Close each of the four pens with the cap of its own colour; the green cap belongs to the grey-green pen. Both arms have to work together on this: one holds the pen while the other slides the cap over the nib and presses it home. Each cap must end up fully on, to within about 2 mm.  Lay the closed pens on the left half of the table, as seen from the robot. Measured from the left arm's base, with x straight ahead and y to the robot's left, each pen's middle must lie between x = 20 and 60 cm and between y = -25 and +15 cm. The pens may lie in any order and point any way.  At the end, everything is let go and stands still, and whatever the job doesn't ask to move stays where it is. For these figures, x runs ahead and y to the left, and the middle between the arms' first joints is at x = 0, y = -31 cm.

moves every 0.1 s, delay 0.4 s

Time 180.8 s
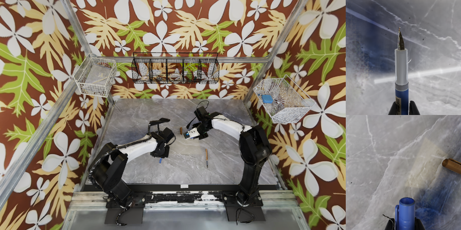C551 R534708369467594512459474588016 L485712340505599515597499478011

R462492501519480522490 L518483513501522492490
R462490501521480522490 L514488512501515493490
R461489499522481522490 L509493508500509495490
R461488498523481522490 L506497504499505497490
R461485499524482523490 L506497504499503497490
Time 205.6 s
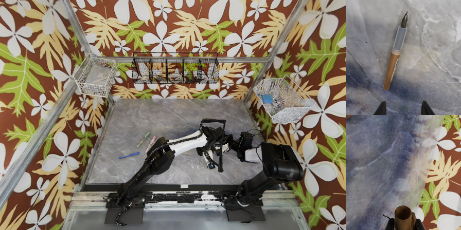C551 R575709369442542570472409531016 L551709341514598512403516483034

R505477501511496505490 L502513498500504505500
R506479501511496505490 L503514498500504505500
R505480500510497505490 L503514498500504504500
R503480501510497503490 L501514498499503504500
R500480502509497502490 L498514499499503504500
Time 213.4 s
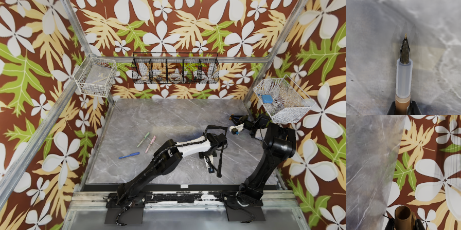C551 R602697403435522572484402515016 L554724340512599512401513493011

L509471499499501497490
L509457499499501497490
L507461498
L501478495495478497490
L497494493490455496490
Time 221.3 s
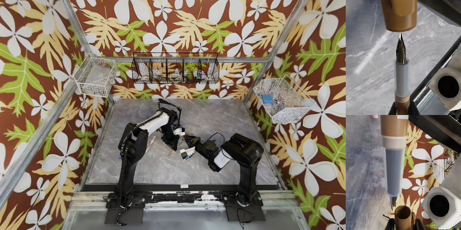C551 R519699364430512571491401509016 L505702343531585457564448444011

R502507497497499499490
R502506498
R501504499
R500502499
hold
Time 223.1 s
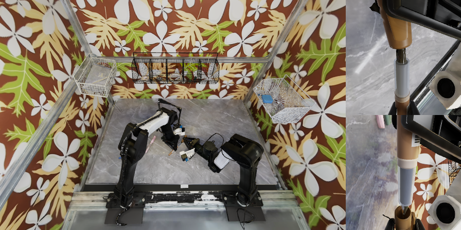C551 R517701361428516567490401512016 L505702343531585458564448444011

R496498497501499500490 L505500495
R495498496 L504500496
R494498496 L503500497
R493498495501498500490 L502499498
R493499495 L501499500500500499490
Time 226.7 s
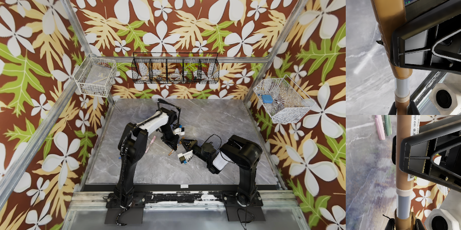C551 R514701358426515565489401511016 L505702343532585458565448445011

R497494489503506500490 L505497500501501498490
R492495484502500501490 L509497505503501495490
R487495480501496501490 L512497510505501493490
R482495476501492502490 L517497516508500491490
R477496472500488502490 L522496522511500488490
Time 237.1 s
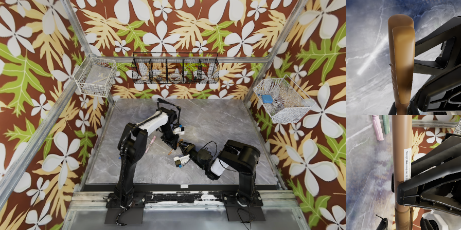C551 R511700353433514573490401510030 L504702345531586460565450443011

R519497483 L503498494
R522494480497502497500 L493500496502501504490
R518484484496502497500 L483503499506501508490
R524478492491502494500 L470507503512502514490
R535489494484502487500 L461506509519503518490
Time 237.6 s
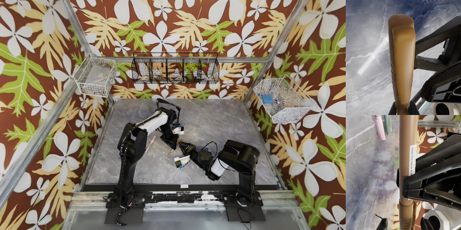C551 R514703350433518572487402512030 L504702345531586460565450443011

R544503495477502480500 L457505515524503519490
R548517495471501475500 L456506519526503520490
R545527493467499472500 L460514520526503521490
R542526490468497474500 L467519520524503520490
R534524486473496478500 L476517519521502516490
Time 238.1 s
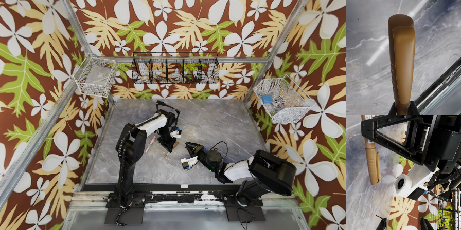C551 R524687347436520574486402514030 L494706342516592465570465437011

R524524482477495483500 L486516519517501510490
R516520482482495487500 L492513519514500505490
R512510487487496491500 L496511517512500502490
R509501491491497495500 L497511514510500502490
R507496494494498497500 L498510511508499501490
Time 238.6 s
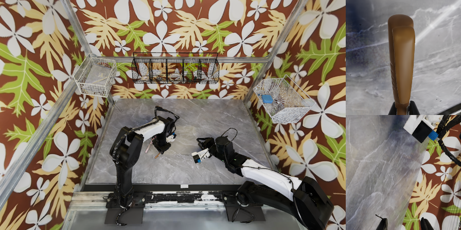C551 R539689349446553565465415540030 L483715343494598482571492430011

R506494495495498497500 L498509510507499501490
R505493495496499498500 L498509509506499502490
R504492496497499499500 L497506509505499502490
R503493496 L497508508505499502490
R502493497 L497510506504500502490
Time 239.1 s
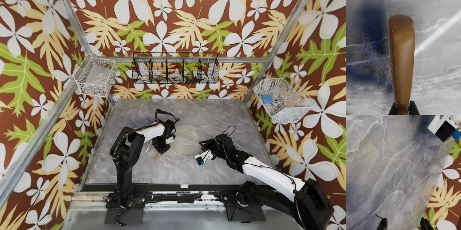C551 R542693347450564558457423548030 L482719345493599488571496429011

R501492497 L496511506504499503490
R501491498 L496508506503499503490
R501492498 L497505506504499502490
R501497498 L497504506504500502490
R501501498 L497503506504500502490
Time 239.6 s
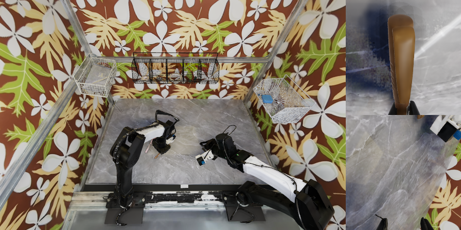C551 R543693346450566556456425549030 L483721346493599489571497429011

R501502499 L497502506504500502490
L497502505503499502490
L498501503
L499501502
hold
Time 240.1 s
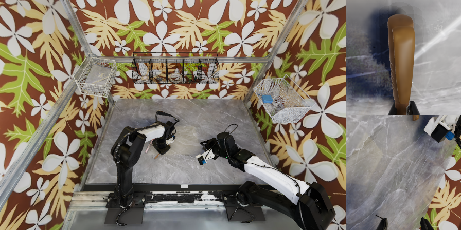C551 R543691346450566555456425549030 L482722347492599491571499429011

hold
hold
hold
hold
L500499499499501500522
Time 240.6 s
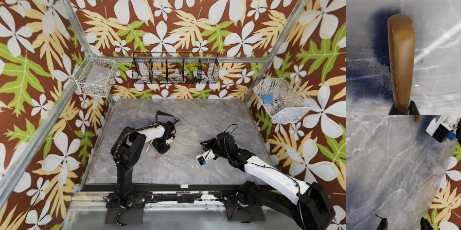C551 R543692345450566555456425550030 L482722348491599493571501430011

L500498499499501500522
L500490499499500500517
L500483499
L500472499
L502463502
L499446498
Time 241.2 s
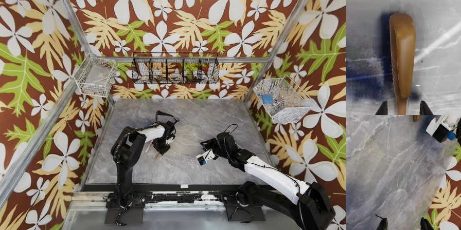C551 R543692346450566555456425550030 L482722347491599493571501430031

L496431492503501498500
L492423485
L489421480
L487435479
L487448480
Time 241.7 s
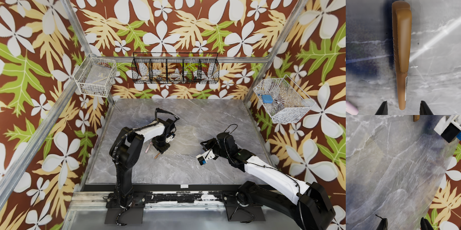C551 R543691346450566555456425549030 L481712347490599491572501430031

L490467484
L493479490
L496485495
L499487498
L500487500
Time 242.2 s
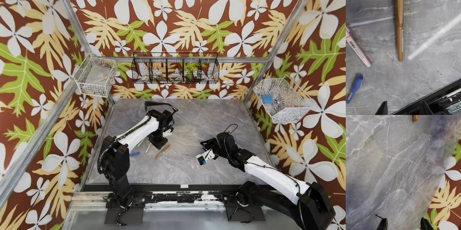C551 R543691346450566556456425549030 L478691342491599493571502430031

L500487501502500498500
L501488501502500498500
L500492500
L500497499
hold
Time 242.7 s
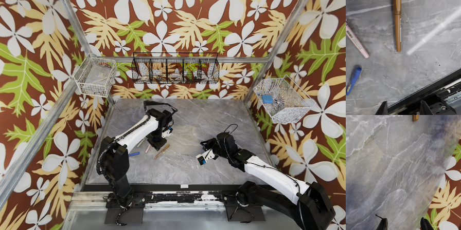C551 R543691346450566556456425549030 L477689340489599491571501430031

hold
hold
hold
hold
hold
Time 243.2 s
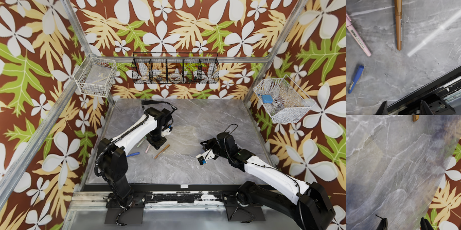C551 R543691346450566556456425549030 L477687340490599492571502430031

hold
hold
hold
hold
hold
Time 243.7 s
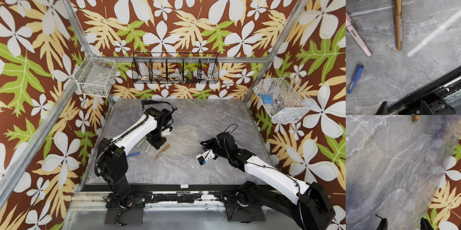C551 R543691346450566556456425549030 L477687340490599492571502430031

hold
hold
hold
hold
hold
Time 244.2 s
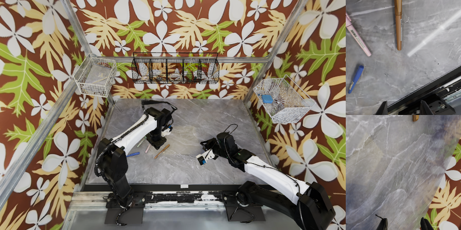C551 R543691346450566556456425549030 L477687340490599492571502430031

done
